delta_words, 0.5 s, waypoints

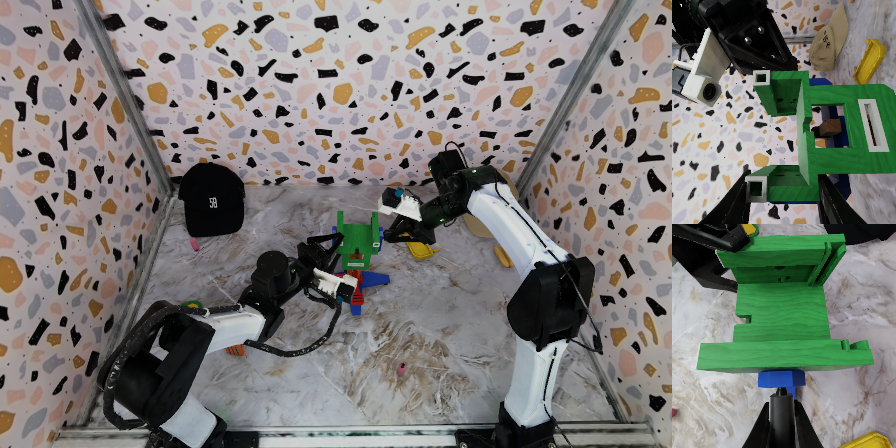R 146 652 528, -69 72 3, 4 0 100, 13. L 21 649 497, 72 -1 69, 1 100 1, 46. Camera 867, 2 76 65, 100 -3 0

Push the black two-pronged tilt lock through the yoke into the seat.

R left 3 up 1 away 1 tipaway 0 close 13 L left 2 down 1 away 1 tipaway 0 close 13
